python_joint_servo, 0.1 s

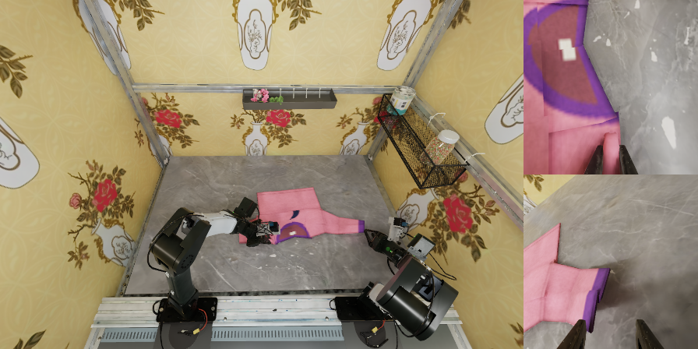R joints -48 68 17 -2 -52 -10, 250 -390 61, 83 24 -51, -6 -86 -51, 40. L joints -34 103 50 -13 38 52, 241 23 20, -8 -68 -73, -100 8 3, 12. Camera -122 50 877, 64 0 -77, -1 -100 0
right.servo_j([-0.838, 1.186, 0.294, -0.038, -0.901, -0.180])
right.gripper.move(0.040)
left.servo_j([-0.598, 1.802, 0.876, -0.234, 0.669, 0.914])
left.gripper.move(0.012)

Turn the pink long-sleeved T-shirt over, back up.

right.servo_j([-0.841, 1.172, 0.306, -0.065, -0.877, -0.214])
left.servo_j([-0.489, 1.773, 0.894, -0.416, 0.743, 1.161])
left.gripper.move(0.000)
